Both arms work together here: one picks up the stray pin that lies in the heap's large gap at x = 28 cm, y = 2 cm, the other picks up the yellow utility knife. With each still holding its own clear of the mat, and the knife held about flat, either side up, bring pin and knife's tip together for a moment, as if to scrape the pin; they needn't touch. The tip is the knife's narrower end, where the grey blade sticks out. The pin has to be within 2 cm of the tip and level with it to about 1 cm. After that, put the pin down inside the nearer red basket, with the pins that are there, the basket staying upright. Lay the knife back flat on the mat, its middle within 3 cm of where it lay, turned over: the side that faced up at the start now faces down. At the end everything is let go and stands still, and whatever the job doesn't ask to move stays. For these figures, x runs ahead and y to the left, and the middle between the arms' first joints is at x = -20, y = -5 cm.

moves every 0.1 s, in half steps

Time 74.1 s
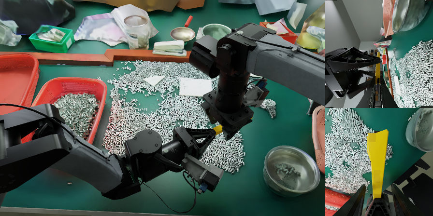C550 R537636351499600498550499414055 L533638348586500551501600499010

hold
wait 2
R500500502500502500481
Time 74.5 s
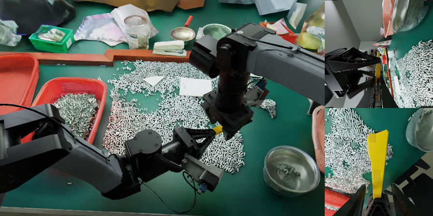C550 R537636351499600498550499414051 L533638348586500551501600499010

R500498502500506500481
R500498502500506500460
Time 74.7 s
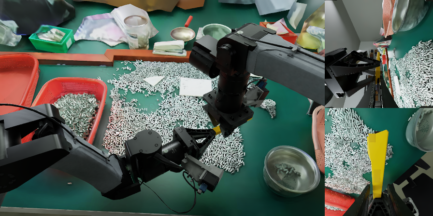C550 R537636351499600499550499413029 L533638348586500551501600499010

R500498502500504500462
R500498502500504500480
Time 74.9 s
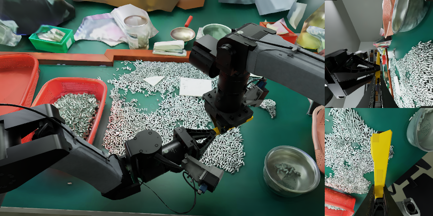C550 R537636352499600499550500413018 L533638348586500551501600499010

R500498500500504500483
R500498500500504500483
R500498502500504500483
L500500502500500498514
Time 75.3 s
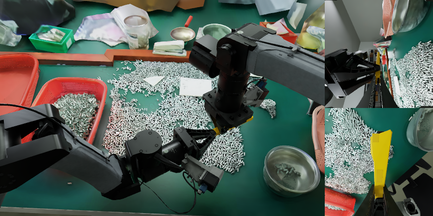C550 R537636352499600499549500413018 L533638348586500551501600499011

L500500502500500498512
L500500502500500500509
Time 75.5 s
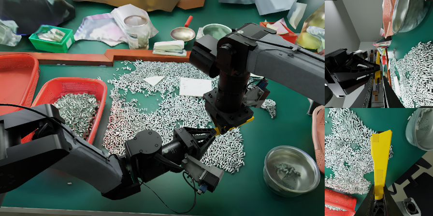C550 R537636352499600499548500412018 L533638348586500551501600498021

hold
hold
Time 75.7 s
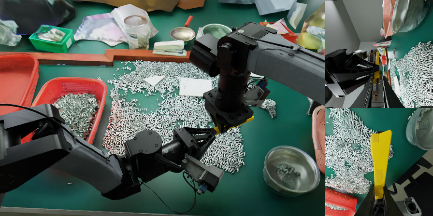C550 R537636352499600499547500412018 L533638348586500551501600498021

hold
R515502508
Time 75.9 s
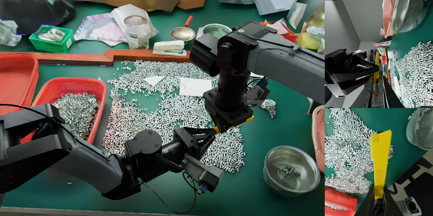C550 R537636352499600499547500412018 L533638348586500551501600498021

R530502517
R561504534498486498490 L500500500500500500519
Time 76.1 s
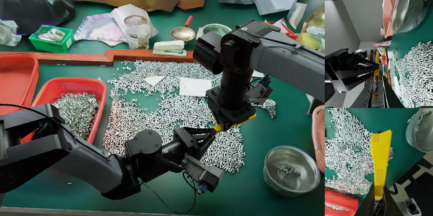C550 R540636354499600500546500411018 L533638348586500551501600498025

R584504544498474498490 L500500500500500500519
R601506551498460500490 L489498492500500500514
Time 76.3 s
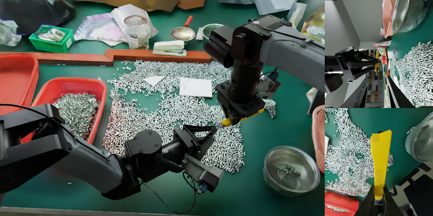C550 R547636359499600499549500413018 L533638348586500551501600498040

R609506550498450500490 L476496484500500500506
R609508550500442500490 L450492472500500500514
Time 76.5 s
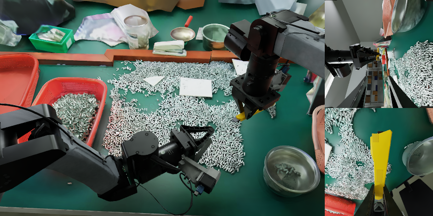C550 R557637365499600498556499417018 L530638347586500551501600498046

R607510550500436500490 L433486461500500500512
R603524551500434500490 L426486454500500500516
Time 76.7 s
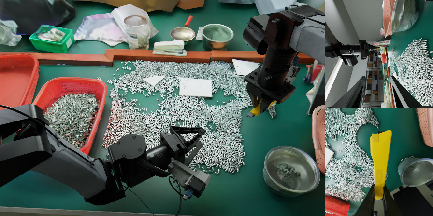C550 R566637370499600499565500424018 L524636344586500551501600498057

R601538553500432500490 L427486452500500500511
R595560552498430500490 L446494457500500500510
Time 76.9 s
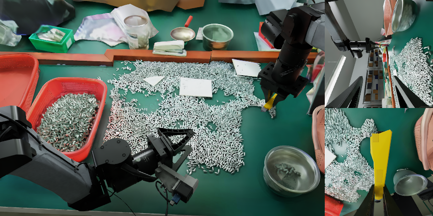C550 R575637375498600502575503434018 L518634340586499551502600499066

R592582547494428497490 L461500467500500500505
R584604542490430496490 L481506481
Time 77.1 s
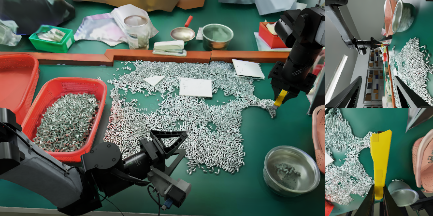C550 R583642381497600503583504445018 L515633338586498551502600499069

R581612535488432496490 L492508489
R558622519488444496490 L499506494
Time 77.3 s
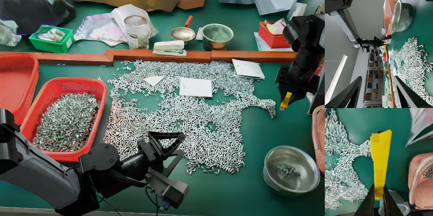C550 R590649386498600503590503457018 L514634338586499551502600499069

R538630506490456498490 L501504492
R514614490488470498490 L501506492
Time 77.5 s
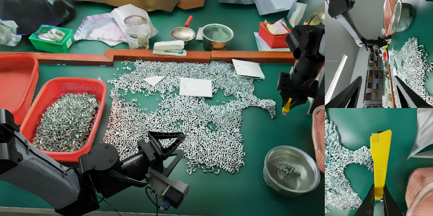C550 R593657388498600503594503465018 L514634338586499551502600499069

R503596480488480498490 L501506492
R499574482490488498490 L501504494
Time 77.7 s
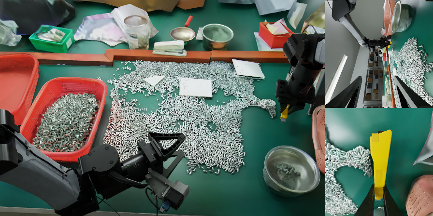C550 R593663387498600502595502468018 L514634337586499551502600499069

R499560484490490498490 L500504498
R499550484490492498490
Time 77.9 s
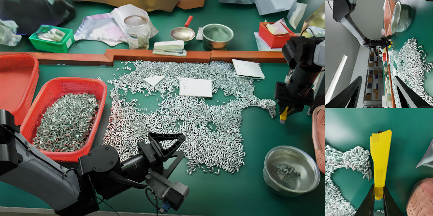C550 R593665388498600502595502469018 L514634337586499551502600499069

R499542482490494498490
R499536482492494499490
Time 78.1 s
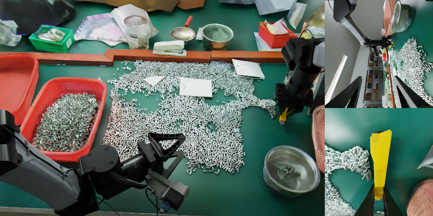C550 R593665387498600501595502470018 L514634337586499551502600499069

R499534484492496499490
R499534484492496499490
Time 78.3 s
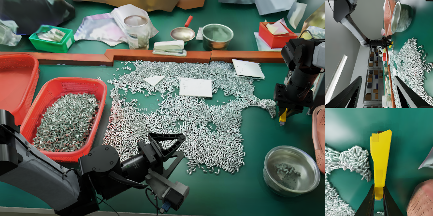C550 R593666387498600501595502470018 L514634337586499551502600499069

R498530486492496501490
R498528486492496501490
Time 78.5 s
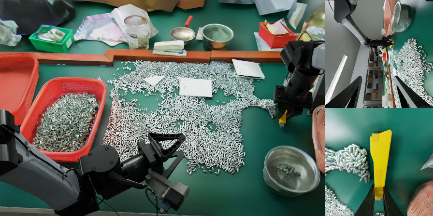C550 R593668386499600499596501470018 L514634337586499551502600499069

R498520489494496499490
R497508495
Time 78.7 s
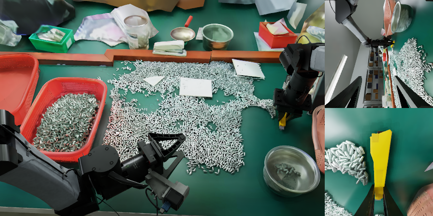C550 R593669385499600498596500471018 L514634337586499551502600499069

R496502499
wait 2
R500502500500500500515
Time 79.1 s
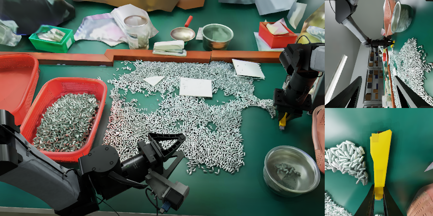C550 R593669385499600498596500471018 L514634337586499551502600499069

R500502500500500500515
R500502500500500500512
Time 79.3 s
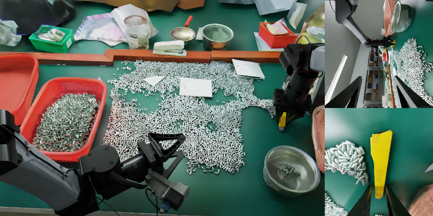C550 R593669386499600498596500472030 L514634337586499551502600499069

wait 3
R500488500
R500476500
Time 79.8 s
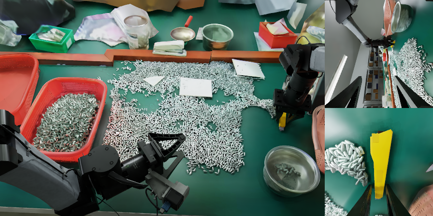C550 R593670385499600497596500472031 L514634337586499551502600499069

R500456500
R499436506
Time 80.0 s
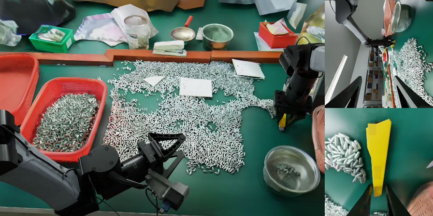C550 R593669383499600493596499472031 L514634337586499551502600499069

R497400518508500501507
R498372524512500502507
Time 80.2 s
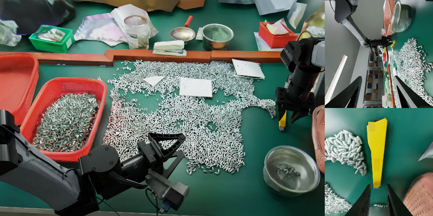C550 R594664383500600491596498472035 L514634337586499551502600499069

R498362526516500503511
R498362526518500503508
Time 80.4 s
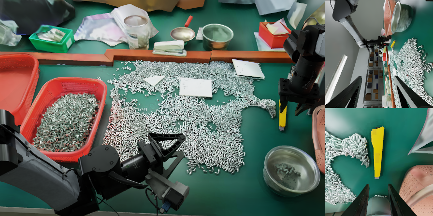C550 R593655383500600491596498472042 L514634337586499551502600499069

R496382522516500503507
R496402522516500503500
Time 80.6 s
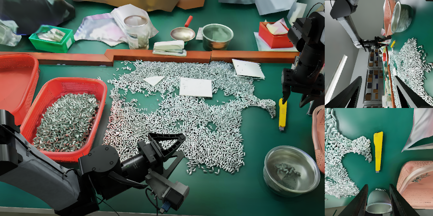C550 R593647385499600493596499472046 L514634337586499551502600499069

R495436515514500502500
R496462512510500502500
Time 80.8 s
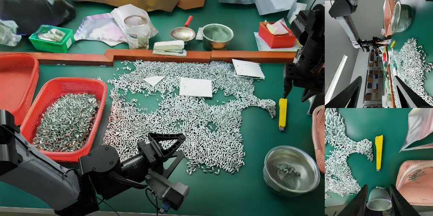C550 R593644385499600495596499472046 L514634337586499551502600499069

R497474506508500501500
R499474506508500501500
R499474504508500501500
R499474504506500501500
R499474504506500501500
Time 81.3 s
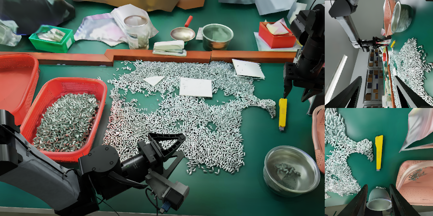C550 R593644386499600495596500472046 L514634337586499551502600499069

R499474506508500501500
R499482504
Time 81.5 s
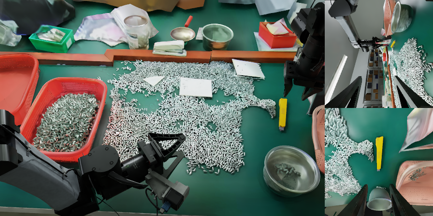C550 R593643386499600496596500472046 L514634337586499551502600499069

R500484502
R498486500
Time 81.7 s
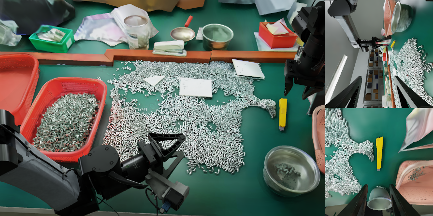C550 R593642386499600497596500472046 L514634337586499551502600499069

R498492500
R500496502
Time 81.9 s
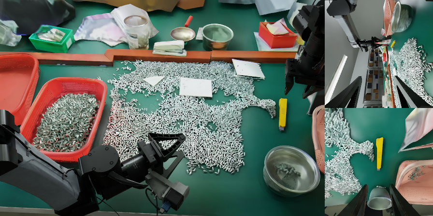C550 R593641386499600498596501472046 L514634337586499551502600499069

hold
hold
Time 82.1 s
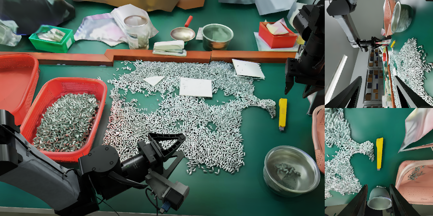C550 R593641386499600498596501472046 L514634337586499551502600499069

hold
hold
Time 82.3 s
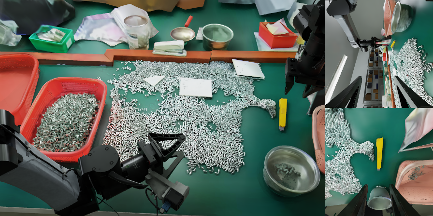C550 R593641386499600498596501472046 L514634337586499551502600499069

hold
hold
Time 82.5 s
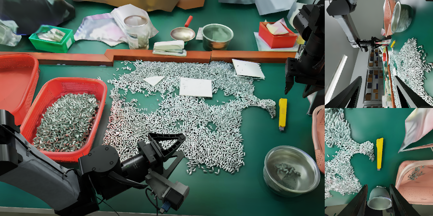C550 R593641386499600499596501472046 L514634337586499551502600499069

hold
hold
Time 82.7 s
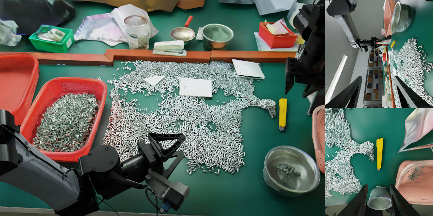C550 R593641386499600499596501472046 L514634337586499551502600499069

hold
hold
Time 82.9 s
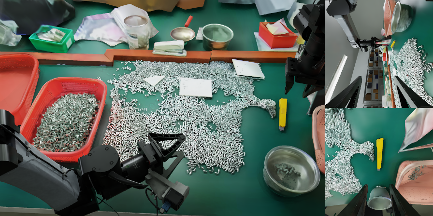C550 R593641386499600499596501472046 L514634337586499551502600499069

hold
hold
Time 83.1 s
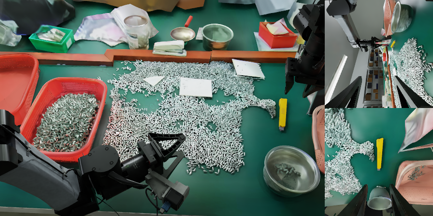C550 R593641386499600499596501472046 L514634337586499551502600499069

done
